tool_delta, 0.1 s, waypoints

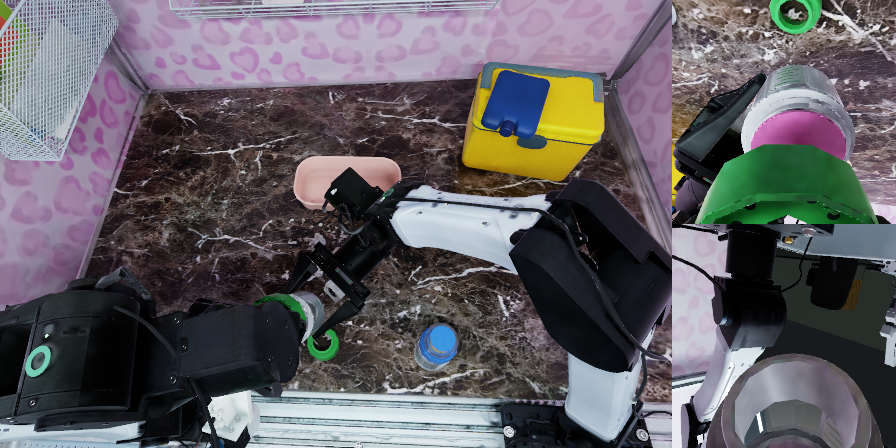R -92 549 146, -72 18 -67, 69 15 -71, 66. L -113 458 108, 25 88 40, -96 17 21, 68. Camera 699, -7 88 46, 100 8 0

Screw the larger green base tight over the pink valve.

R500500500500500500459 L483495486508505465459
